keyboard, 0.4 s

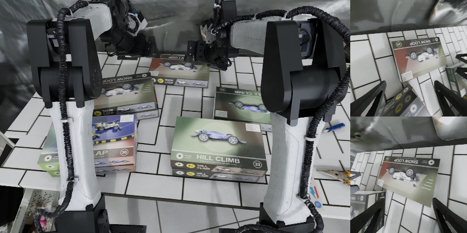R 77 450 620, -36 74 56, 93 35 13, 94. L -105 444 646, 49 77 42, 86 -34 -38, 94. Camera 558, -1 77 64, 100 1 0

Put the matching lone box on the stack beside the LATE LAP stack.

R> d8 f6 w13 L> d9 f6 w15 e1
